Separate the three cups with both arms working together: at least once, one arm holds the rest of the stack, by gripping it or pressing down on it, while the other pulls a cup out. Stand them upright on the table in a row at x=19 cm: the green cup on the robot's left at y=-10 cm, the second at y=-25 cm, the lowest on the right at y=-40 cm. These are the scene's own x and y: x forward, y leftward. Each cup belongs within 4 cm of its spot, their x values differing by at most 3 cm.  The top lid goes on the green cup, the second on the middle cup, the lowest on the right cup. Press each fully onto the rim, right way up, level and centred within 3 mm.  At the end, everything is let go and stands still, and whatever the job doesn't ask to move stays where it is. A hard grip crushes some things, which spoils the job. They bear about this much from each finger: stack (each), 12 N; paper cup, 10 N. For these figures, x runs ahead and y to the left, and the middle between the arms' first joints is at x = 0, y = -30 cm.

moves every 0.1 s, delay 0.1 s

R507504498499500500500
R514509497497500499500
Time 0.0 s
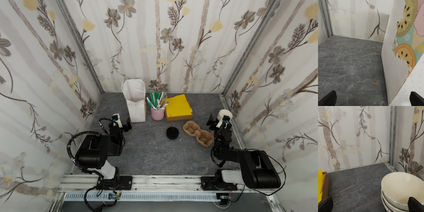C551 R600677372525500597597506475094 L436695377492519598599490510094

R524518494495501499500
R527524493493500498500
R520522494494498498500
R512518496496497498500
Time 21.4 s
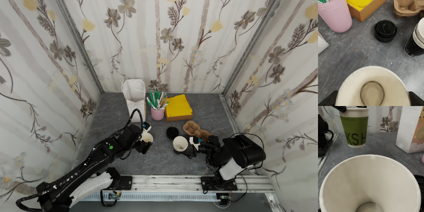C551 R536698330403513520520501598082 L482677330544572553577500436088

L469518501502494497500
L471518500502495498500
L476517500502496498500
L482515499502499498500
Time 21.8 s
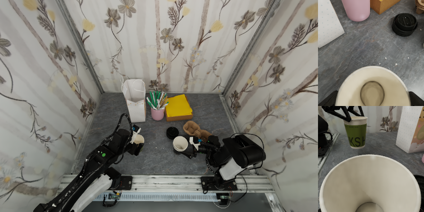C551 R536698330403513520520501598082 L469683331538570560584500446088

L488512499501500498500
L495510500502502498500
L502509500502503498500
L504509501502504498500
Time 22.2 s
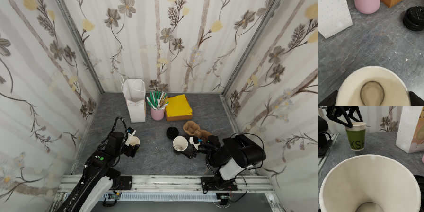C551 R536698330403513520520501598082 L463689330536571561586500449088

L504507502502503498500
L503504503503502498500
L504500502503502498500
L504500502503502498500
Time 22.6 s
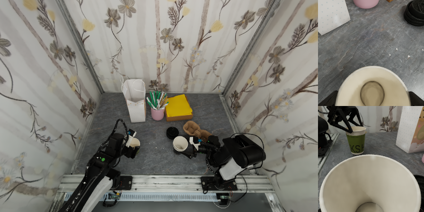C551 R536698330403513520520501598082 L463693330536571560586500448088

L504501503503502498500
L504504503502501498500
L504502502502501498500
L504498502502501498500
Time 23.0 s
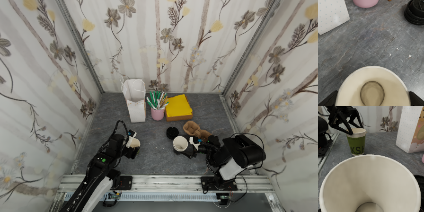C551 R536698330403513520520501598082 L463695330537570561585500448088

L503498501
L503498501
L503498501
L503498501
L503498501
L503499501
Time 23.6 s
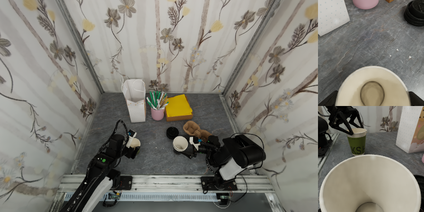C551 R536698330403513520520501598082 L463695331537570561585500448088

L502499500
hold
hold
hold
